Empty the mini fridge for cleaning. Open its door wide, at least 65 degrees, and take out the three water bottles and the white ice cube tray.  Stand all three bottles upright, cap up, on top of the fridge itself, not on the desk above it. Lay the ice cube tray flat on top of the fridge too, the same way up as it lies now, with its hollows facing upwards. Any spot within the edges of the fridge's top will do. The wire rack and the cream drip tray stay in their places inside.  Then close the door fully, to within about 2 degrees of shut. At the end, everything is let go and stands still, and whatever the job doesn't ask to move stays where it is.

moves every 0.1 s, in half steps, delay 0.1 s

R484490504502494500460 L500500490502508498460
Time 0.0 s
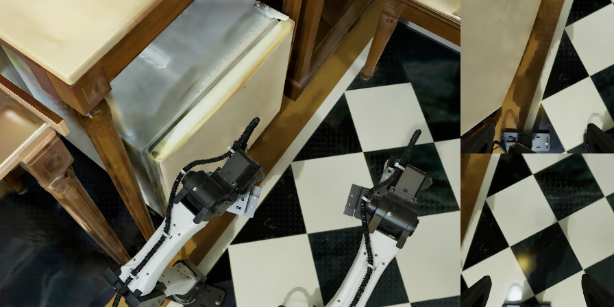C564 R584759345514589544595501468094 L501759351511590542595502470094

R467482508506488499460 L499500478503516495460
R434460515512476499460 L496498454508532490460
R402438522520466498460 L493496434513546485460
R374414523529458500460 L489492416524562480460
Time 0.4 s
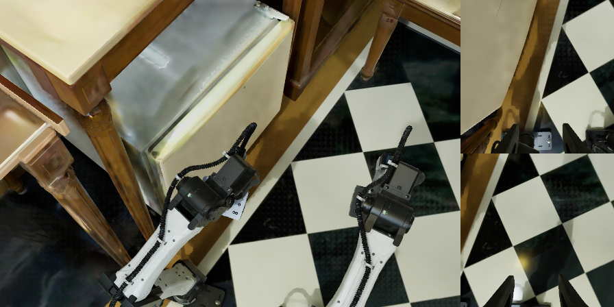C564 R576757348510588547598500479026 L499759346518588543592500462025

R356402518533454503474 L485490409532570476475
R349398512537452508491 L483490407542574476493
R348398510540450512500 L484488411550574476500
R350400509538452516500 L491488422553566480500
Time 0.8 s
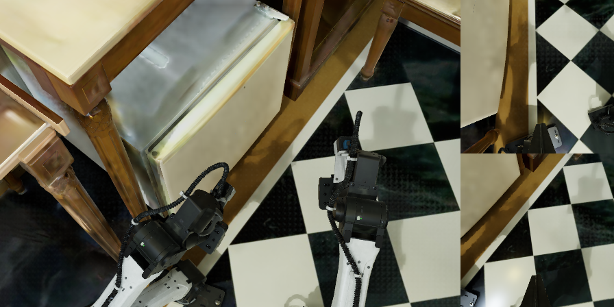C564 R553744354494579561600501509000 L491759330544575550576499435000

R350396516541452519500 L496488437552558484500
R347388522544454523500 L504486456544544486500
R347390531545456525500 L509482465536538488500
R344394537541460526500 L512482481525526492500
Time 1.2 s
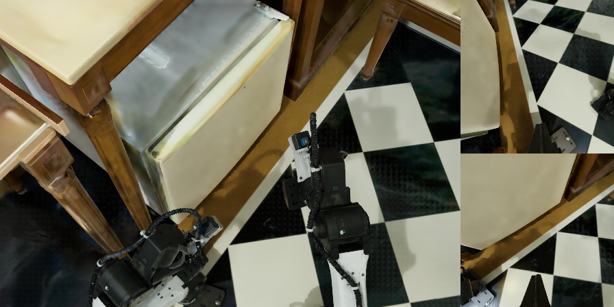C564 R528730355470566569593503537000 L488760322559561553560510421000

R345392539541462528500 L514484491517518494500
R344388537542468530500 L514486497511512493500
R348388535542472531500 L514486499508510492500
R344394534542476531500 L512486499508508492500
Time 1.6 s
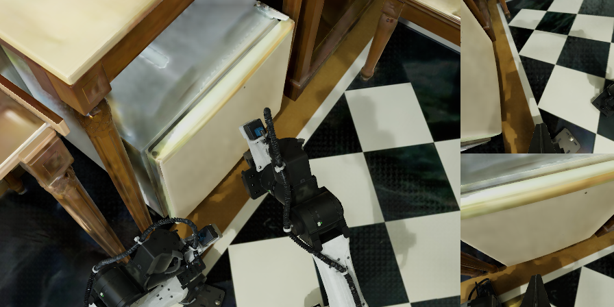C564 R502719359448552568581504559000 L488759321561559552556514418000

R344400534540480530500 L512486499508508492500
R356424533534484525500 L508488498506506492500
R372444531527488519500 L506492499505504495500
R423486524509496504500 L504494499
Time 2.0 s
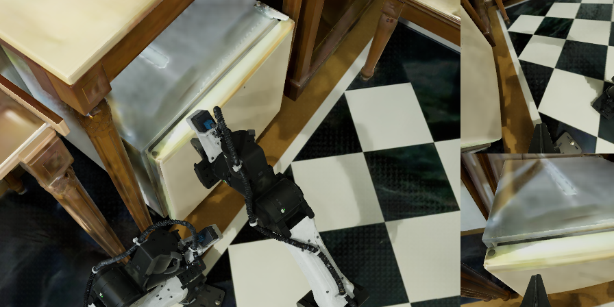C564 R476714363435540565571502570000 L490758321565556552554515417000

R465514516494502491500
R496546509481504482500
R506576499473504473500
R505610497466502467500
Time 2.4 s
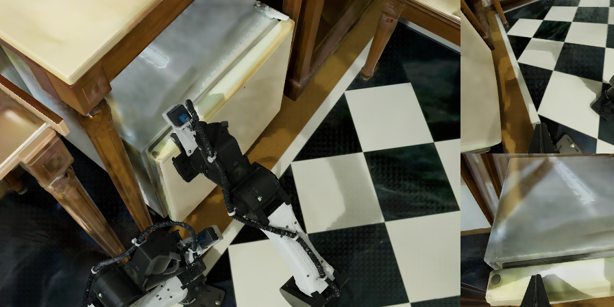C564 R471717366437546562571501571000 L490757321566555552553515417000

R505630497461502462500
R503646497458502458500
R503664497452502453500
R505664497452502453500
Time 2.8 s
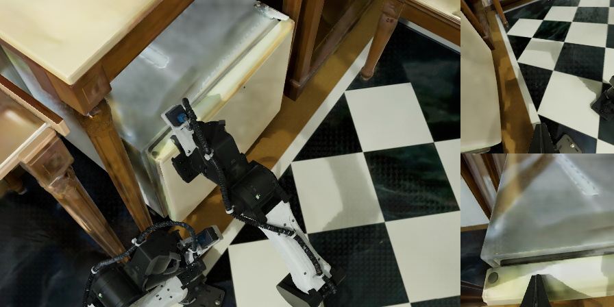C564 R471717366437546562571501571000 L490757321566555552553515417000

R505662497452502453500
R507662496452502453500
R507662494452502453500
R509662494452502453500
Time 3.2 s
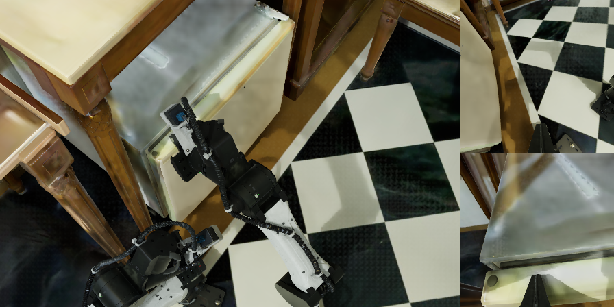C564 R470717366437546562571501571000 L490757321566555552553515417000

R510662491452502453500
R510662491452502453500
R510662491452502453500
R510662491452502453500
R510662491452502453500
R524658480450504452500
R538656471448504450500
R570648449445506447500
R601640428442508443500
R634634406440512444500
R659630396441516448500
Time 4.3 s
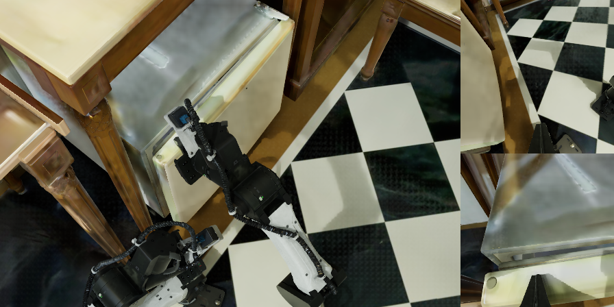C564 R476718362439550562572501570000 L490757321566555552553515417000

R672622397446522453500
R674616407449526458500
R667612421450530462500
R661608431452534468500
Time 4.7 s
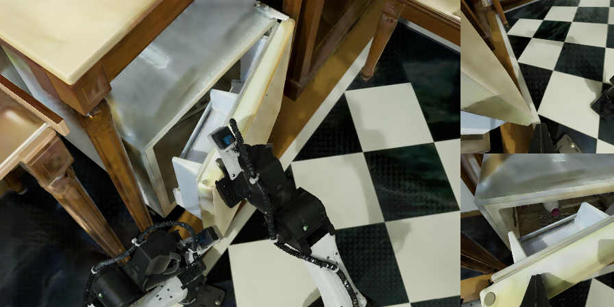C564 R500718350448555566579501561000 L490757321566555552553515417000

R659604441452542470500
R660602447453548474500
R660600455452556478500
R661598461453562482500
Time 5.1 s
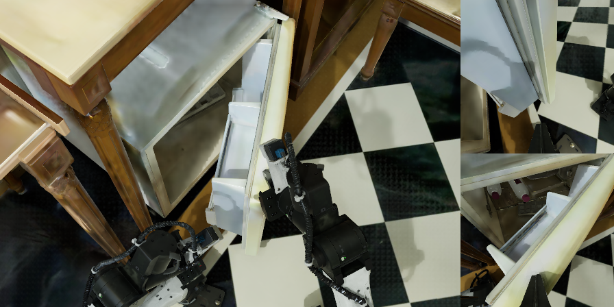C564 R524718346465555576591502540000 L490757321566555552553515417000

R659596468452566486500
R652594474453568490500
R644594486450566495500
R638596493449564501500
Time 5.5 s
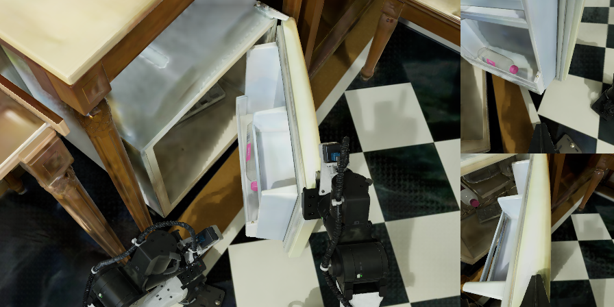C564 R550718347496555584600502503000 L490757321566555552553515417000

R635598506448558506500
R629604518447552510500
R620608530448544514500
R613612538448538516500
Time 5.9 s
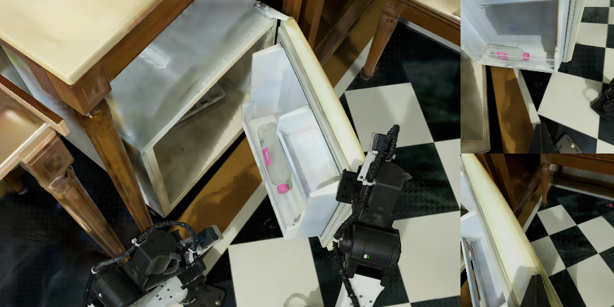C564 R573718352523555580596501471000 L490757321566555552553515417000

R606616550449530520500
R604620559450526524500
R593624565450518526500
R581628566453514527500
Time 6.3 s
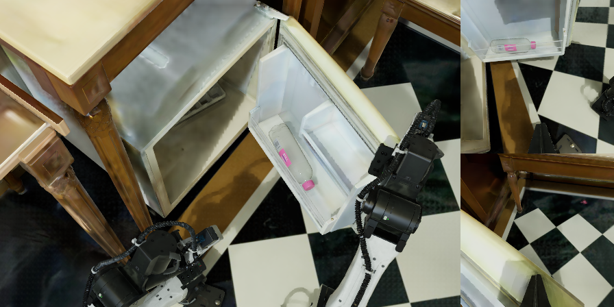C564 R594718363539555574589500454000 L490757321566555552553515417000

R554632549455508529500
R530636532455502529500
R500642510452498533500
R482642492449496536500
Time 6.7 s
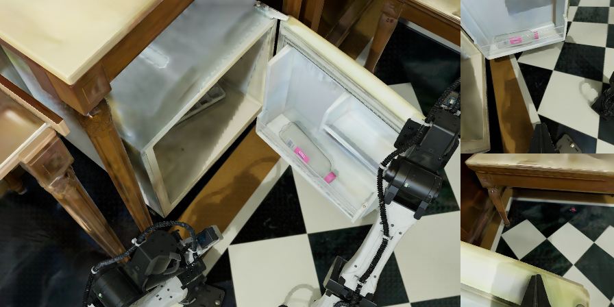C564 R606717373545551573585499448000 L490758321566555552553515417000

R477644487449494536500
R477642487449494536500
R477642487449494536500
R474644485447494537500
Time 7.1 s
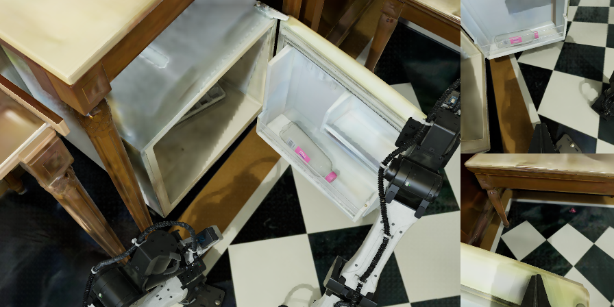C564 R606717373545551573585499448000 L490758321566555552553515417000

R474642485447494537500
R474644485447494537500
R474644485447494537500
R474644485447494537500
R474644485447494537500 L498508517502494508534
R474644485447494537500 L495516534504486516534
R474644485447494537500 L489532570506474536521
R474644485447494537500 L486548602510466551500
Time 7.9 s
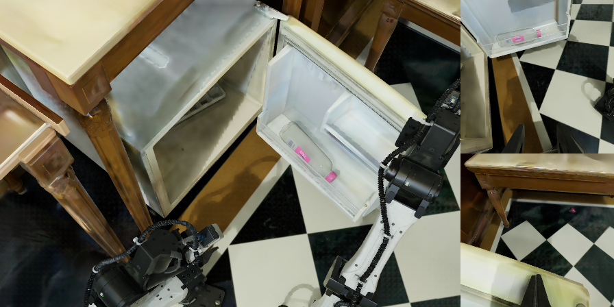C564 R606717373545551573585499448000 L489758324560558555557518420033

R474644485447494537500 L480566636510460570500
R474642485447494537500 L475568660514458579500
R474644485447494537500 L468562673518462580500
R474644485447494537500 L466556676520472578500
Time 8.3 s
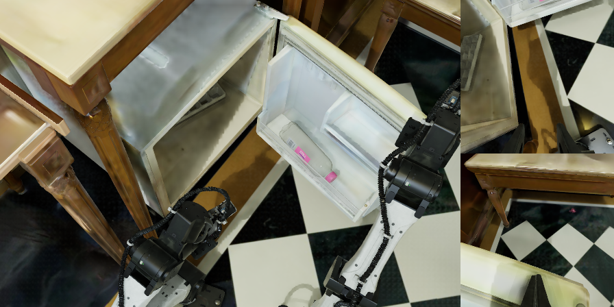C564 R606717373545551573585499448000 L487771344521576561560540431033

R474644485447494537500 L462552677523476573500
R474642485447494537500 L460546677526478570500
R474642485447494537500 L460544675529482563500
R474644485447494537500 L456542676529482557500
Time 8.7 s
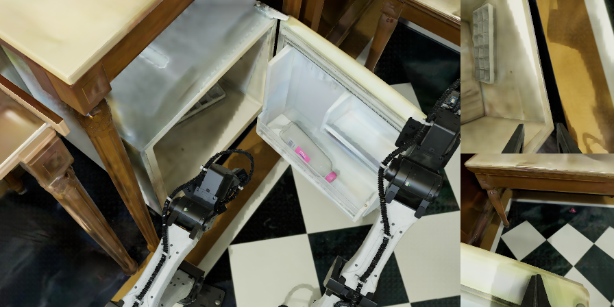C564 R606717373545551573585499448000 L483784369484577562548561437033

R475646487447494537500 L454540675534482550500
R474644485447494537500 L454534675537484545500
R474642485447494537500 L457530672540486540500
R474642485447494537500 L460526669543488535500
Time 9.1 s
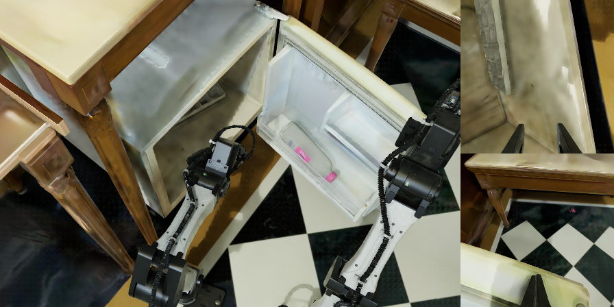C564 R606717373545551573585499448000 L476797394462566564536575444033

R474644485447494537500 L468516647542492530500
R475646487447494537500 L475506627540494524500
R474644485447494537500 L483492596535496519500
R474642485447494537500 L487484579532496513500
